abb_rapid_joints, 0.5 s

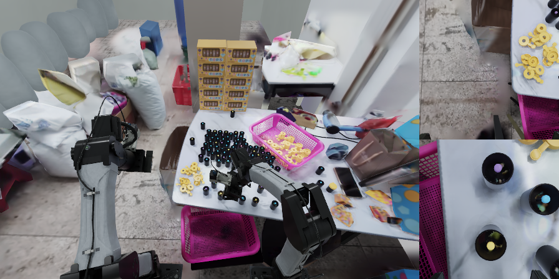R joints 22 99 66 -44 -21 -53, 306 -40 77, 7 41 -91, 98 -20 -1, 67. L joints 14 76 99 -83 7 12, 276 276 318, 50 0 -87, 0 -100 0, 92. Camera -96 19 846, 68 2 -74, 3 -100 0
T_ROB_R: MoveAbsJ [22.1,99.0,66.2,-43.7,-20.9,-53.5], vmax, fine, tool0;
T_ROB_R: g_MoveTo 66.5;
T_ROB_L: MoveAbsJ [13.9,76.3,98.8,-83.2,6.7,12.0], vmax, fine, tool0;
T_ROB_L: g_MoveTo 92.2;

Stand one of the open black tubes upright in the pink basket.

T_ROB_R: MoveAbsJ [22.0,99.5,66.9,-43.5,-21.8,-53.8], vmax, fine, tool0;
T_ROB_R: g_MoveTo 65.9;
